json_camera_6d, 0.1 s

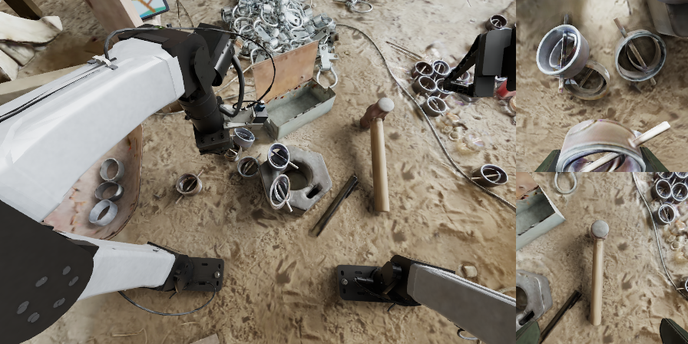R 319 -126 292, 5 -11 99, 100 0 -5, 92. L -91 -75 490, 4 27 96, 23 93 -27, 60. Camera 542, -4 -38 -92
{"right": {"position": [0.319, -0.126, 0.292], "rotation": [-0.005, -0.994, -0.111, 0.999, 0.001, -0.055], "gripper": 0.092}, "left": {"position": [-0.091, -0.075, 0.490], "rotation": [0.972, -0.232, 0.026, 0.230, 0.934, -0.275], "gripper": 0.060}}

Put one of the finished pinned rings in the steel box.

{"right": {"position": [0.319, -0.126, 0.292], "rotation": [-0.005, -0.994, -0.113, 0.999, 0.001, -0.054], "gripper": 0.092}, "left": {"position": [-0.059, -0.093, 0.502], "rotation": [0.994, -0.086, -0.072, 0.063, 0.960, -0.272], "gripper": 0.019}}
